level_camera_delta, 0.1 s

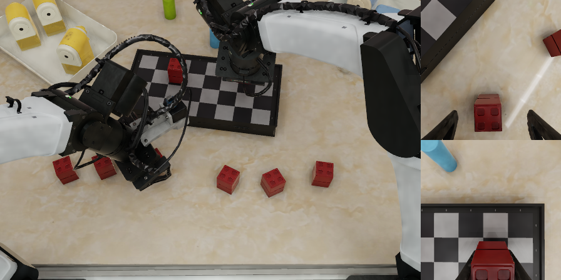R 60 639 542, 6 90 44, 99 1 -16, 31. L -111 665 367, 36 90 24, 55 0 -84, 80. Camera 713, -1 85 52, 100 1 0

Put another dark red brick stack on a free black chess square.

R504513495498500499496 L498516503500498500501
